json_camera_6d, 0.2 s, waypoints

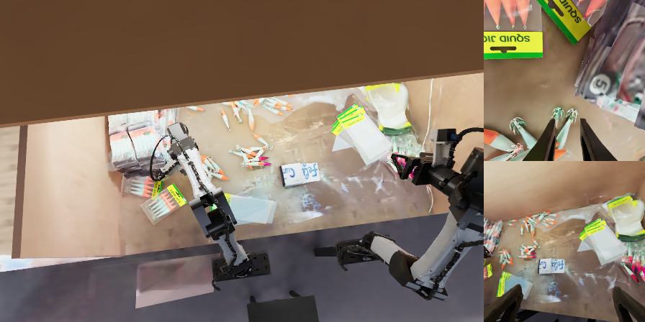R 449 -11 864, -29 -48 83, 95 -4 31, 93. L -226 16 1215, -28 25 93, -60 -80 4, 26. Camera 1239, 0 -28 -96
{"right": {"position": [0.449, -0.011, 0.864], "rotation": [0.113, -0.879, -0.464, 0.949, -0.042, 0.312], "gripper": 0.093}, "left": {"position": [-0.226, 0.016, 1.215], "rotation": [-0.751, 0.546, -0.371, -0.600, -0.799, 0.039], "gripper": 0.026}}

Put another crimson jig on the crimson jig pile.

{"right": {"position": [0.449, -0.012, 0.864], "rotation": [0.113, -0.878, -0.464, 0.949, -0.044, 0.313], "gripper": 0.093}, "left": {"position": [-0.225, 0.023, 1.232], "rotation": [-0.755, 0.541, -0.370, -0.601, -0.797, 0.060], "gripper": 0.026}}
